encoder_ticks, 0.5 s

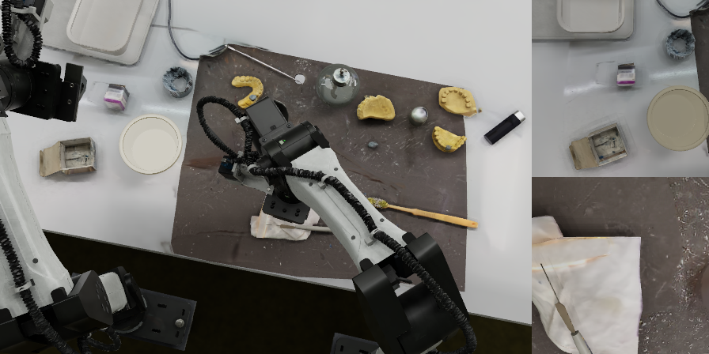R joints 44 104 74 -62 0 -41, 227 -3 63, -3 -3 -100, 99 -10 -2, 29. L joints 34 81 102 -87 16 31, 261 339 310, 47 -1 -88, -2 -100 0, 94. Camera 4 -10 1101, 23 5 -97, 22 -98 0
2550,3232,2884,1341,2051,1587,29,2431,2971,3213,1057,2225,2403,94

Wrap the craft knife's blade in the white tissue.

2547,3255,2829,1438,2051,1577,31,2431,2971,3213,1057,2225,2403,94
